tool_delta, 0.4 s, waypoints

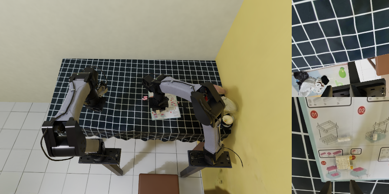R 60 834 423, 1 100 -6, 100 0 6, 26. L -251 742 382, 0 100 -1, 96 0 -28, 25. Camera 879, -1 85 52, 100 1 0

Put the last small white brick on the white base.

R507525479509497547501 L500500500500500500501
